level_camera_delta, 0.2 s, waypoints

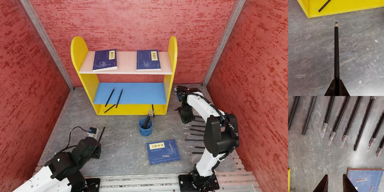R 250 729 438, 17 99 -1, 22 -5 -97, 23. L -257 727 296, 9 71 70, 99 2 -14, 7. Camera 855, 0 75 66, 100 0 0

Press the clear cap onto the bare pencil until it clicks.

R462482476499483502499 L496481497498510499493
